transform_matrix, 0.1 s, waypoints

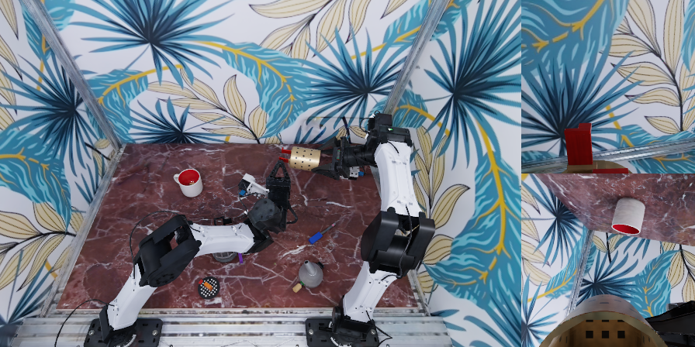R 404 -242 296, 31 79 -53, -95 22 -22, 65. L 395 -133 287, 97 -10 24, -23 11 97, 8. Camera -109 -65 883, 62 -1 -78, 0 -100 1
right matrix: 0.061 -0.949 0.309 0.404 -0.568 0.221 0.793 -0.242 -0.821 -0.223 -0.525 0.296; gripper: 0.065
left matrix: 0.122 -0.225 0.967 0.395 0.989 0.106 -0.100 -0.133 -0.080 0.968 0.236 0.287; gripper: 0.008

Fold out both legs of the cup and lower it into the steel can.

right matrix: 0.053 -0.940 0.336 0.409 -0.600 0.239 0.763 -0.249 -0.798 -0.242 -0.552 0.295; gripper: 0.051
left matrix: 0.123 -0.213 0.969 0.387 0.988 0.121 -0.099 -0.139 -0.096 0.970 0.225 0.280; gripper: 0.001
